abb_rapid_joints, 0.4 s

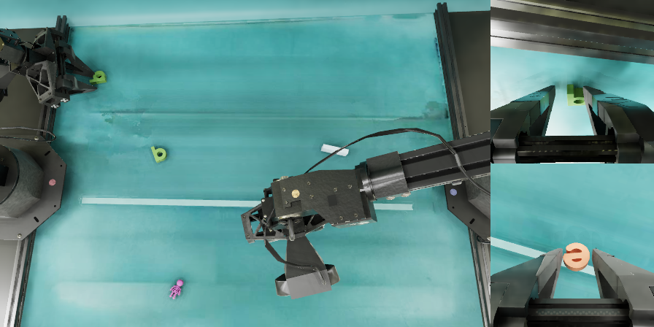R joints 9 23 6 4 68 -97, -73 -68 50, -5 -14 -99, -23 96 -13, 22. L joints 88 0 59 -56 35 -57, 235 357 15, 11 -48 -87, 98 21 1, 23. Camera -137 11 692, 27 1 -96, 0 -100 -1
T_ROB_R: MoveAbsJ [8.9,23.5,6.2,4.1,67.9,-96.6], vmax, fine, tool0;
T_ROB_R: g_MoveTo 22.3;
T_ROB_L: MoveAbsJ [88.1,0.4,59.5,-55.7,35.4,-56.7], vmax, fine, tool0;
T_ROB_L: g_MoveTo 23.3;

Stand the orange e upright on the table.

T_ROB_R: MoveAbsJ [9.7,29.0,-3.6,-8.4,69.4,-86.8], vmax, fine, tool0;
T_ROB_R: g_MoveTo 16.1;
T_ROB_L: g_MoveTo 22.4;
